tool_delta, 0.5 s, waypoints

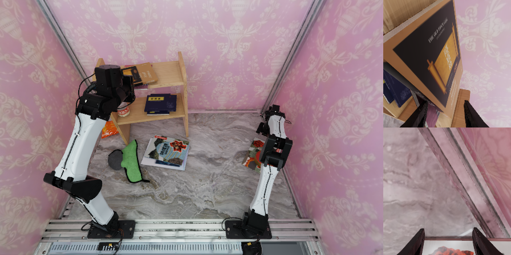R 459 854 639, 16 96 23, 85 -1 -53, 56. L -260 415 588, -2 33 94, 9 -94 33, 48. Camera 885, 0 77 64, 100 0 0

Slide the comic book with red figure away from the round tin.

R481500534498497501499 L510507529495501497501
